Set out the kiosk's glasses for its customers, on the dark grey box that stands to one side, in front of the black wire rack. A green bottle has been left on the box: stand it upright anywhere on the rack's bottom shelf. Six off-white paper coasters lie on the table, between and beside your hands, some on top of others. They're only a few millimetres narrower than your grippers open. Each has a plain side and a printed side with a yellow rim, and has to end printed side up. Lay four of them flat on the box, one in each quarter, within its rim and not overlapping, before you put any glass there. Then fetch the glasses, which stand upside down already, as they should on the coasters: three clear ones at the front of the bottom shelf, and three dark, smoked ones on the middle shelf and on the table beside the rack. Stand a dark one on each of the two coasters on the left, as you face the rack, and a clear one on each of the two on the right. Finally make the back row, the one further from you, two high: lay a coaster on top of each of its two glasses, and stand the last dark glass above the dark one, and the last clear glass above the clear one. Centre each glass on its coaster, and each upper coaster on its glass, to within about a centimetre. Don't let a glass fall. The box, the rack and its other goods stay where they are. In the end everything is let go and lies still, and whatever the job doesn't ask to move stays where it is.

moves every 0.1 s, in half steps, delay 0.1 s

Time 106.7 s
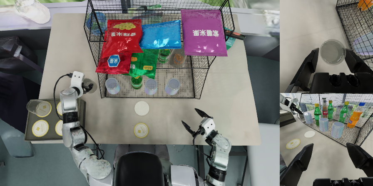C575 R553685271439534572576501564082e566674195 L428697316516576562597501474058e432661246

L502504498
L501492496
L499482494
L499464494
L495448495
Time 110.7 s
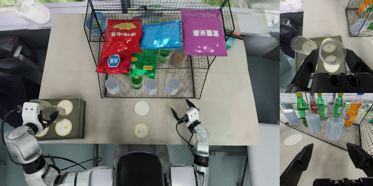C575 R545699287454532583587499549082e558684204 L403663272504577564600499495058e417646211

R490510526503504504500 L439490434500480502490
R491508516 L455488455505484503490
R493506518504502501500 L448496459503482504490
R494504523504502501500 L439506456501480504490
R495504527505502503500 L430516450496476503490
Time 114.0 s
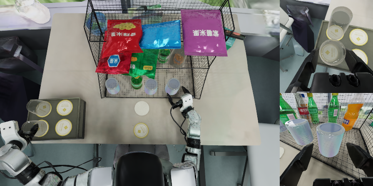C575 R541702309459525588591500542082e553688222 L378675259482577562596501526058e417651206

R488522526 L502508502
R490516524 L502508498
R491508520498498500476 L502510498499500496526
R497508509498498500476 L502510498499500496526
R498506500498500500486 L502508498502500498517
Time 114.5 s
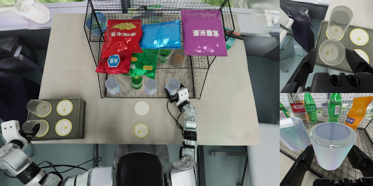C575 R539705314459526587591501542069e551687228 L378676259482577561597501526080e418652206

R500504500498500500490
R500504500498500500490
R500504500498500500490 L500496502
R500504500
R500504500
R500504498
L499486504509500503500
L497474509519500505500
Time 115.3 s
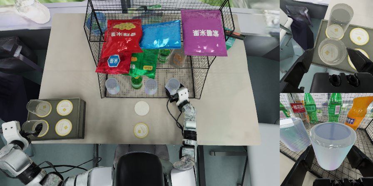C575 R539705314459526587591501542069e551687228 L378676259483576563597501526081e418653205

R500498498 L498468511525500506500
R502494498 L498468511526500508500
R501492496 L497472509521500506500
R501492496 L499482504513500504500
R503482495 L497478507517500505500
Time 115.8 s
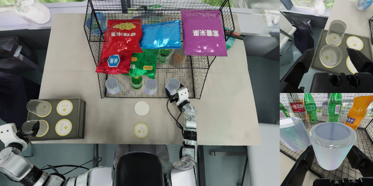C575 R539705313459528587591501542069e552687228 L378670261480563575597500526081e418656204

R503472495 L497470509524500508500
R504474497 L499476508519500507500
R500476502506500501490 L501486504509502504500
R501476504509500503490 L500496502
R501478504509500503490
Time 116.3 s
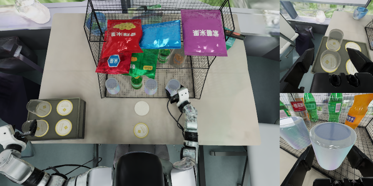C575 R539704312459531586591502542069e552687227 L377666262478554581597501526081e419659203

R501478506509500503490
R501476506508500501490
R501480506508500501490
R501484504506500501490
R500492502
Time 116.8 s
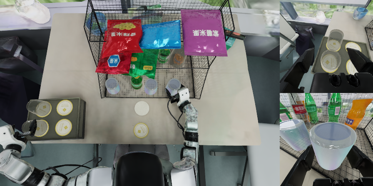C575 R539702312459528587591501542069e553687226 L377666262478554581597501526081e419658203

hold
R507496481 L525484506502510500500
R515496461500498500490 L551466511502520500500
R519496448 L568454516504528501500
R501480451500490500490 L572450517506530501500
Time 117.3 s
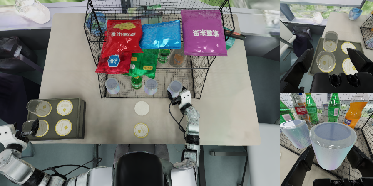C575 R542702307459528587591501542069e554687223 L384662264486553583599501516081e419658203

R484464456500484500490 L572452516506530501500
R477458461500482500490 L570456514506528499500
R467458465498480502490 L573468513506530499500
R462456468498480502490 L580476514506534499500
R465464476498482500490 L567484510506530499500
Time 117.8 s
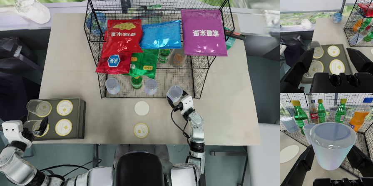C575 R536692299447526581584500555069e558686217 L400654267506550586600501492081e419656203

R463470474498480500490 L567498508506528497500
R461476475496478501490 L573508509506532497500
R466478478496480501490 L567512508504528497500
R466488480496480501490 L567520508504528497500
R463498476496480501490 L570528508506530497500
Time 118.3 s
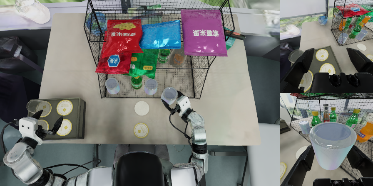C575 R528685295435526572574500567069e560684218 L414655269526547585596500471081e419659203

R466500478496482501490 L566528506506528497500
R464506478498480500490 L568528506506530497500
R464514478498478500490 L572530507504532497500
R468518479498480500490 L566528506504530497500
R470526481498482498490 L570530506506530497500
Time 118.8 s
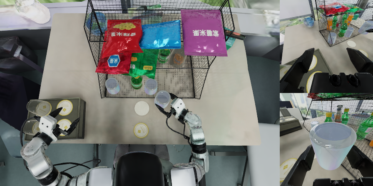C575 R519685289424525560562501579069e561683219 L430661270546543577586499449081e421665203

R470532479497480496490 L572532505506532497500
R472532483497482496490 L566528504506528497500
R470532481498480498490 L566526504504530497500
R466530478498478498490 L572530503503534495500
R470526481498482498490 L561526501503530495500
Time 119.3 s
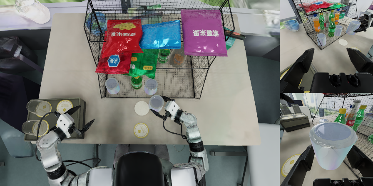C575 R512689285415525546548500588069e560684220 L444668271564540566572499431081e423670204

R466524480498482498490 L563528499503530495500
R461524476498478498490 L567530498504532497500
R468522479498482498490 L557524500504528497500
R466520478498480498490 L559526498504530497500
R459518475496478499490 L566528496503534495500
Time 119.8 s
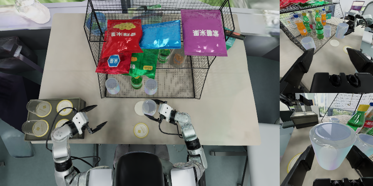C575 R504692280409526533534500594069e559684222 L457674271578537550554499416081e425674208

R464516480496482499490 L554524496503528495500
R466516480496482499490 L554524496501528496500
R466514480498482498490 L552524497501526496500
R464512478498482498490 L555522498503526495500
R477512486498490498490 L536516498502518498500
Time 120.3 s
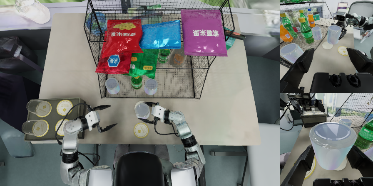C575 R495693275405525518518500598069e557685225 L469679270588534532535498406081e427677212

R482512489498492498490 L530512499502516498500
R484510491498492498490 L528510499502514498500
R482510489498490498490 L529510501504514497500
R484510491496492499490 L524508500502512498500
R486510492496494499490 L522506500502510498500e500498512
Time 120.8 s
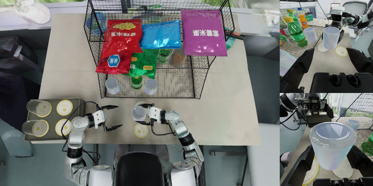C575 R491693273404526510511500599069e556685227 L475682269592533522524498403082e428678216

R489510494498496498490 L520504500502510498500e498498511
R489510494498496498490 L522502500504510497500
R489508494498494498490 L520500500503510495500
R489506496 L518500501504508497500
R493508497 L511500502
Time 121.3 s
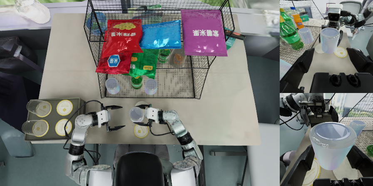C575 R489694271404526506507500600069e555685228 L478684269593532517518498402082e429678217

R498508498 L507496503
R500508500 L505496503
R500508500 L505494503
R500508500 L505494503
R500506500 L504496501
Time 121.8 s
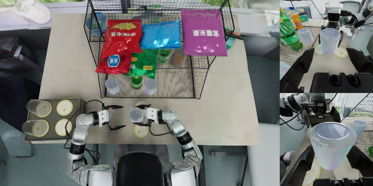C575 R489694271404526506507500600069e555685228 L478684269593532517518499402082e429679218

R500504500
hold
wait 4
L525508506
L549514514
L566518515
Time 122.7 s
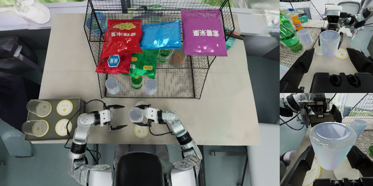C575 R489695271404526506507501600069e554686228 L483684270594531516517500401082e430680220

L565520513
L554518507
L540514505
L520508500498498500475
L510504500498498500475
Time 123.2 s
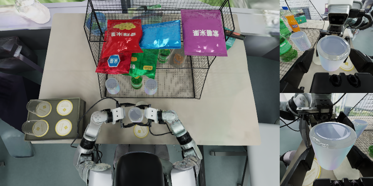C575 R489695271404526506507501600069e554686228 L493687272594531516517499401071e435683224

L502502500500500500486
L502502502500500500490
L502500502500500500490
L502500500500500500490
hold
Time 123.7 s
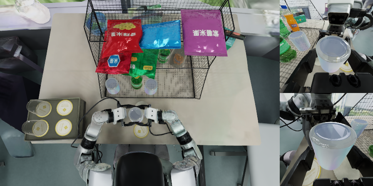C575 R489695271404527506507501600069e554686228 L494687272594532516517499401067e435683224

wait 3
R500500500500500500514
R500498500500500502514
R500500500500500500510
hold
hold
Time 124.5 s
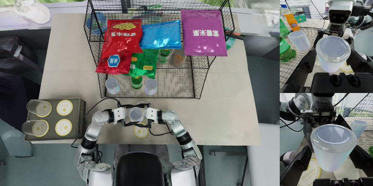C575 R489694271404526506507500600082e554686228 L494687272593532516518499402067e435683224

hold
hold
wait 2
R512500498 L487500498
R524500498 L477500496
R535498500 L451492497500494500490
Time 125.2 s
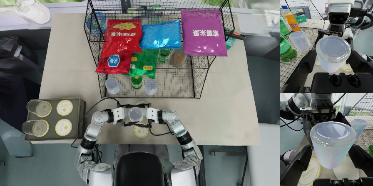C575 R491695271404527506507501600082e555685227 L492687272593532516517500402067e434682223

R537496502 L433484498500488498490
R541498505498504502500 L421474500500484498490
R529500505 L445476502502488498490
R531502513500508498500 L446472506502482498490
R534504522499510496500 L439468509500474498490
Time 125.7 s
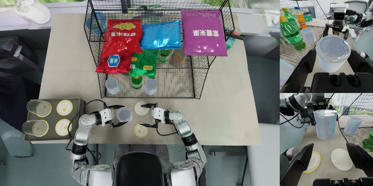C575 R498695272404527508508501600082e559684225 L479683272591531526527500404067e429679217

R539506525497512496500 L433468510498470500490
R538506530497514496500 L431464514500468500490
R541506533497516496500 L428464515500466500490
R536506530497514496500 L433468514500468500490
R534504530499516496500 L431466512500468500490
